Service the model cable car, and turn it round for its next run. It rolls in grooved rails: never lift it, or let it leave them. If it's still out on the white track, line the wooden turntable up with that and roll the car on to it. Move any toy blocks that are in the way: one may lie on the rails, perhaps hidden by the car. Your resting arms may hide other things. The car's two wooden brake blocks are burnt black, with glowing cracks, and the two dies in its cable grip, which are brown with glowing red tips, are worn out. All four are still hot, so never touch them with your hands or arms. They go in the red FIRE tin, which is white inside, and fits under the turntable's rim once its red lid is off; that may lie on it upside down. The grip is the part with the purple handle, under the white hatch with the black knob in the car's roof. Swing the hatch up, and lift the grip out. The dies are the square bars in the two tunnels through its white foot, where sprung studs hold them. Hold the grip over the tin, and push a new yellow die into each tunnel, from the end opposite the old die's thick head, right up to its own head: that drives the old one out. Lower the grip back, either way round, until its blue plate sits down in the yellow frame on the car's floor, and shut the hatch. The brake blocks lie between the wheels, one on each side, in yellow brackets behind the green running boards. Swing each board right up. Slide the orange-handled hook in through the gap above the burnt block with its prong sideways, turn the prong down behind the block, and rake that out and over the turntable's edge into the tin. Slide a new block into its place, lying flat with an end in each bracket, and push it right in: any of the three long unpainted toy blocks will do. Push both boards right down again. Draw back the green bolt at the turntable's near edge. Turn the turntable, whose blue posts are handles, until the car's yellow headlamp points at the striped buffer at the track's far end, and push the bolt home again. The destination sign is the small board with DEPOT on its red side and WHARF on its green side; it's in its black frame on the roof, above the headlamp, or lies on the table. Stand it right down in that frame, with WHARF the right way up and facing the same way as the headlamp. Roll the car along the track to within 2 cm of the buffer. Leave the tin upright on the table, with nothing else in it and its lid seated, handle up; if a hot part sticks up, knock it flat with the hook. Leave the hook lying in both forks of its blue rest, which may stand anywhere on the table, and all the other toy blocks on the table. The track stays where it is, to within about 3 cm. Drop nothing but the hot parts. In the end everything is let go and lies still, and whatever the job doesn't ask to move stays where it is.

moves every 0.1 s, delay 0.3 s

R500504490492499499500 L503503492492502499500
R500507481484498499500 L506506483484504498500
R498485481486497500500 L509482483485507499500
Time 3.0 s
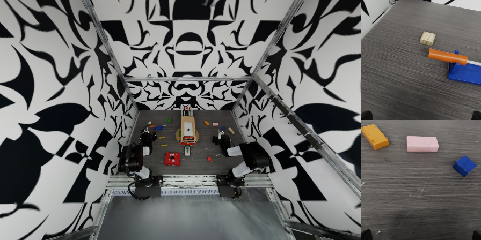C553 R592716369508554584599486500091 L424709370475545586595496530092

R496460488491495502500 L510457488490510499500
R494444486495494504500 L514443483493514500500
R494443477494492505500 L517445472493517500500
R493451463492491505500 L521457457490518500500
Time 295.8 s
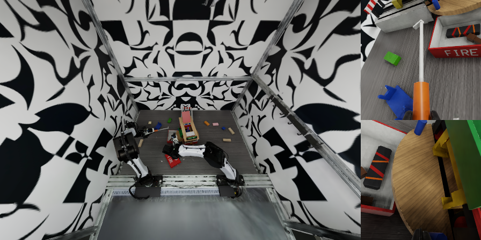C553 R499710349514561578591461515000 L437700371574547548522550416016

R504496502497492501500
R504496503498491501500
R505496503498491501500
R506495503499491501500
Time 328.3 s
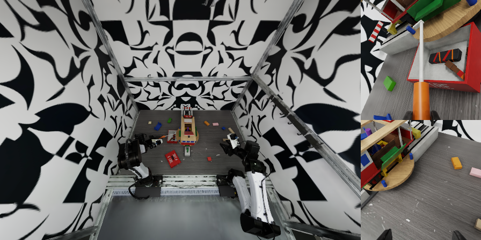C553 R579672333453548574585501553054 L455707358575530559524570433016

R495490500502494501500
R495490500502495501500
R496490501502496501500
R497490501501497501500
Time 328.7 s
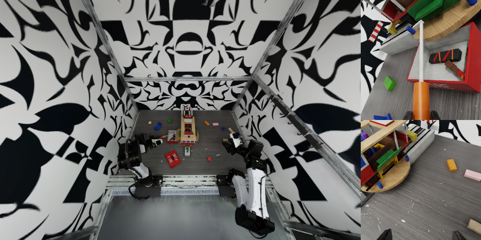C553 R581670333452547574584500554054 L455707358575530559525570433016

R498492501
R499495501
hold
hold
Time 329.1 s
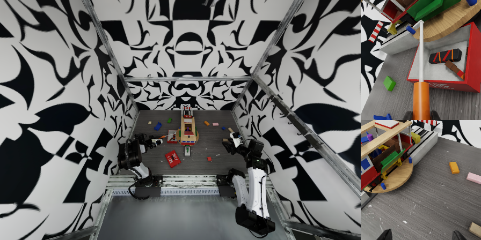C553 R580668333450546573583500556054 L455707358575530559524570433016

hold
hold
L500505501498500503490
L500509502497500507490
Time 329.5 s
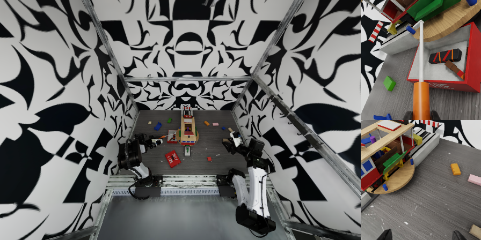C553 R580667333449546573582500557054 L455707358575530559524570433016

L504507502498500508490
L507502504501501509490
L504497505502501507490
L500495506503500505490
L496495507503499503490
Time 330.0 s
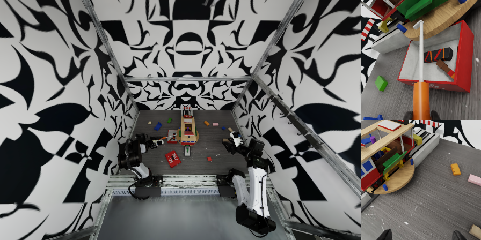C553 R580667333449546573582500557054 L457710357574535557521568430016

L495494507503499503490
L496494507503499502490
L496493507503499502490
L497493507504499502490
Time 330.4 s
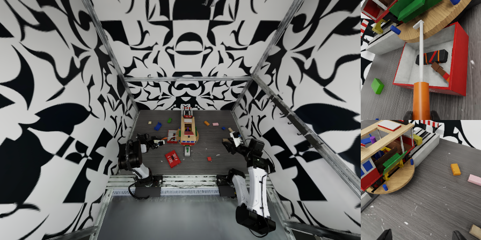C553 R580667333449546573582500557054 L458711357574538555518568429016

L497495505503499501490
L498498502
L499499502
hold
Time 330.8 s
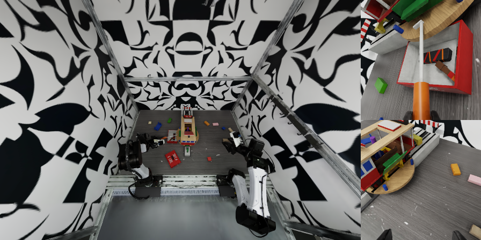C553 R580667333449546573582500557054 L457709358573538556517570430016

hold
hold
hold
hold
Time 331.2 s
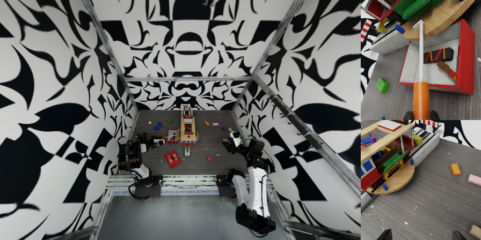C553 R580667333449546573582500557054 L457709358573538557517571431016

hold
hold
L500502499
L505501501499499500490
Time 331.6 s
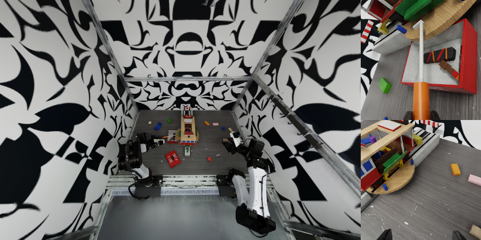C553 R580667333449546573582500557054 L457709359573537557517572432016

L510500503499498500490
L515501500
L518503496497499499490
L514503493497500499490
L510500494
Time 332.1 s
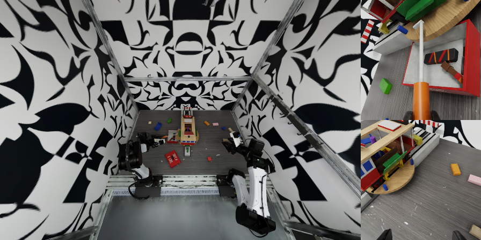C553 R580667333449546573582500557054 L459708360573537558517572433016

L503495496
L499492498501498500490
L498494498
L499499497
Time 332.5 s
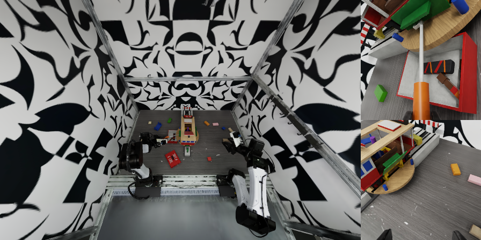C553 R580667333449546573582500557054 L463709359573538557517570431016

L501500496
L501500496
L501500496
L500500496
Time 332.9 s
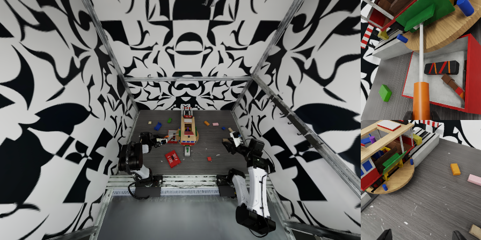C553 R580667333449546573582500557054 L463707359572537558517572432016

L501500496
L501500497
L501500497
hold
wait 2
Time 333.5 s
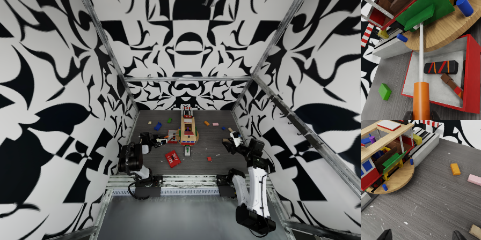C553 R580667333449546573582500557054 L463707359572538558518571432016

hold
L500500498499501500490
L500500497498502500490
L498498497
L496496498
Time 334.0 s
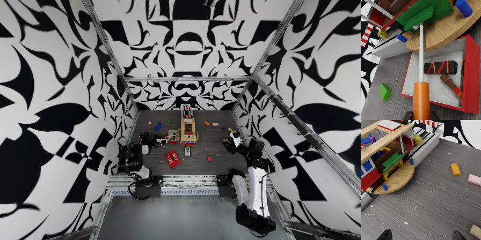C553 R580667333449546573582500557054 L463707358572538558518571432016

L494494501499501501490
L493493502499500501490
L493491503499500502490
L493489503499499503490
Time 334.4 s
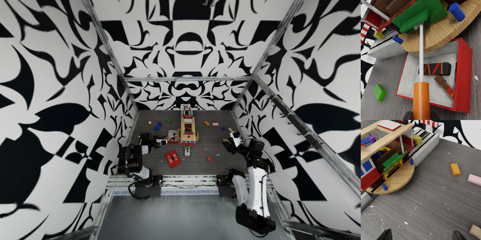C553 R580667333449546573582500557054 L463707356573539556518568429016

L496484505500500505490
L498479506501501506490
L501476507503501507490
L502475508503501507490
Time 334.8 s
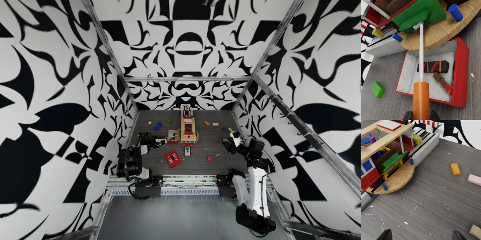C553 R580667333449546573582500557054 L462705356572542555518566427016

L505477508504502506490
L507477508505503505490
L506484506504503503490
L504490505503502503490
